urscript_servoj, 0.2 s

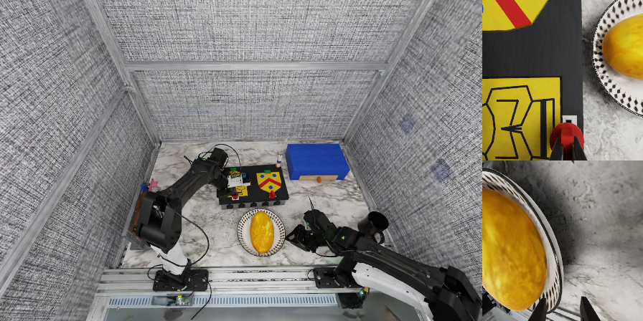R joints 44 50 20 -28 -15 71, 126 -125 65, 23 54 -81, -31 -75 -59, 29. L joints -21 99 75 -53 25 62, 305 104 133, 5 -48 -88, -100 -6 -3, 8. Camera -133 81 889, 63 -1 -77, -1 -100 0
servoj([0.7695, 0.8647, 0.3520, -0.4826, -0.2559, 1.2448]) # right
rq_move(175) # right
servoj([-0.3744, 1.7224, 1.3114, -0.9318, 0.4409, 1.0860]) # left
rq_move(233) # left

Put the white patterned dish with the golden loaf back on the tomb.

servoj([0.7668, 0.8518, 0.3374, -0.4742, -0.2596, 1.2375]) # right
rq_move(173) # right
servoj([-0.3755, 1.7220, 1.3121, -0.9402, 0.4432, 1.0854]) # left
rq_move(255) # left
